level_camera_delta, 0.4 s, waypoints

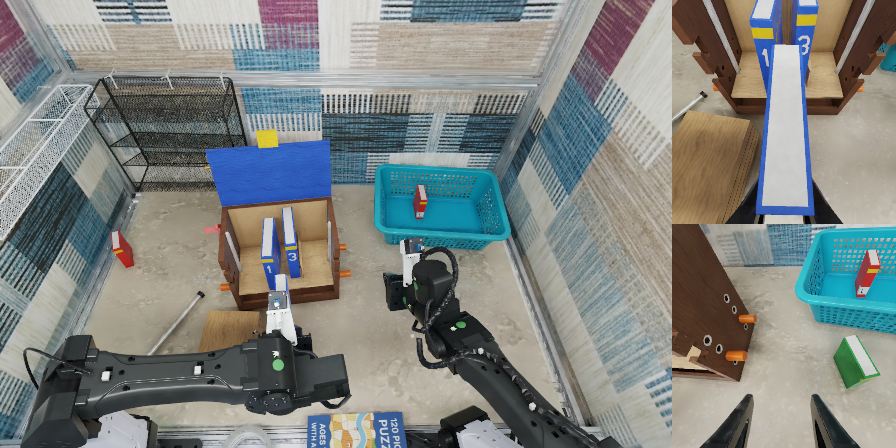R 133 714 433, -25 53 81, 97 14 21, 43. L -98 688 297, -11 60 79, 99 2 13, 24. Camera 876, 0 78 63, 100 0 0

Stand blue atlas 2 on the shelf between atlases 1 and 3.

R611572523549478493501 L492497562501501499476
